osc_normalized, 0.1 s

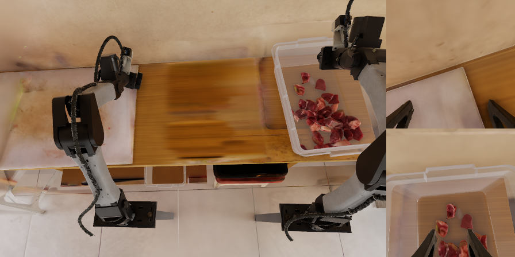R 487 -350 185, 62 1 -78, 1 -100 0, 39. L 546 354 24, 71 0 -71, -21 -95 -21, 93. Camera -6 22 872, 34 7 -94, 2 -100 -7

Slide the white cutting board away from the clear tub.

[0.000, 0.000, 0.000, 0.000, 0.000, 0.000, 0.16, -0.005, 0.044, -0.002, 0.004, 0.002, 0.015, -0.99]
